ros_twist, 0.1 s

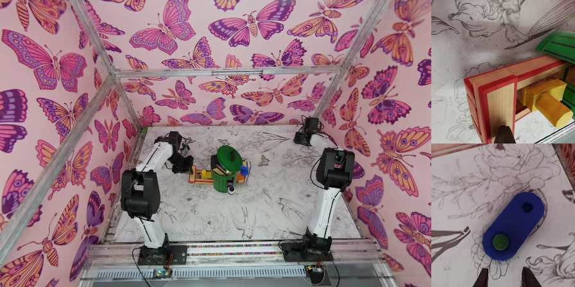R 572 -443 53, 57 -22 -80, -32 -95 3, 30. L 341 193 103, -3 -42 -91, -2 -91 42, 0. Camera -105 73 888, 62 0 -78, -2 -100 -1

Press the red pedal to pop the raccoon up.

right_twist: {linear: {x: -0.004, y: 0.002, z: -0.002}, angular: {x: 0.02, y: 0.05, z: 0.01}}
right_gripper: {position: 0.031}
left_twist: {linear: {x: 0.002, y: -0.002, z: 0.017}, angular: {x: 0.00, y: 0.01, z: -0.04}}
left_gripper: {position: 0.000}
